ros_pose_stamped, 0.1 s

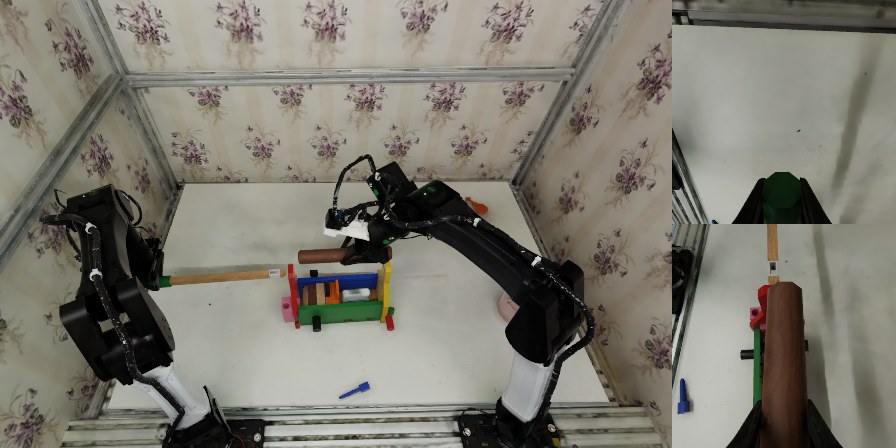R 305 26 228, 1 66 -75, 100 0 2, 29. L 279 446 176, 0 -2 -100, 100 5 0, 24. Camera -149 59 875, 64 -2 -77, -2 -100 0
right_pose: {position: {x: 0.3051, y: 0.0265, z: 0.2277}, orientation: {x: -0.658, y: -0.665, z: -0.256, w: 0.246}}
right_gripper: {position: 0.0287}
left_pose: {position: {x: 0.2787, y: 0.4463, z: 0.1763}, orientation: {x: 0.690, y: 0.724, z: -0.006, w: 0.008}}
left_gripper: {position: 0.0238}

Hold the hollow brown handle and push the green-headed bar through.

right_pose: {position: {x: 0.2992, y: 0.0380, z: 0.2170}, orientation: {x: -0.636, y: -0.673, z: -0.260, w: 0.275}}
right_gripper: {position: 0.0157}
left_gripper: {position: 0.0102}
